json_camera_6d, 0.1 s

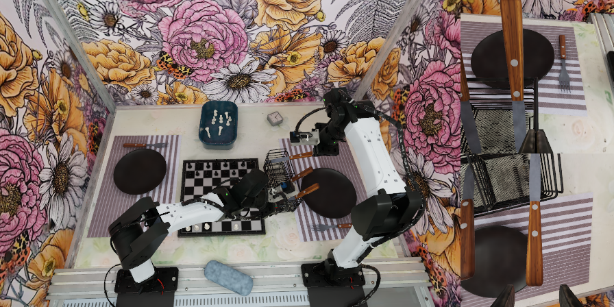R 284 -15 843, -11 35 93, 4 -93 36, 40. L 178 158 824, 85 17 50, 14 84 -53, 3. Camera 927, 0 -53 -85
{"right": {"position": [0.284, -0.015, 0.843], "rotation": [-0.993, -0.079, -0.089, 0.043, -0.933, 0.357], "gripper": 0.040}, "left": {"position": [0.178, 0.158, 0.824], "rotation": [0.506, -0.521, -0.687, 0.144, 0.837, -0.528], "gripper": 0.003}}

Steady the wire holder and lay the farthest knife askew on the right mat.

{"right": {"position": [0.282, -0.012, 0.853], "rotation": [-0.995, -0.089, -0.051, 0.063, -0.922, 0.381], "gripper": 0.040}, "left": {"position": [0.178, 0.158, 0.824], "rotation": [0.506, -0.521, -0.687, 0.144, 0.837, -0.528], "gripper": 0.000}}
